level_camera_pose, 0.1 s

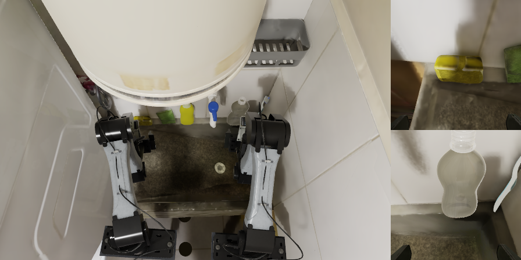R 189 958 464, 1 48 88, 100 -1 -1, 84. L -221 1030 483, -5 49 87, 100 -3 8, 92. Camera 1097, 1 90 44, 100 -1 0
R547740366501548588600499499084 L445757371495549587600497508092

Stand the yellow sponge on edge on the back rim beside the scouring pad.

done
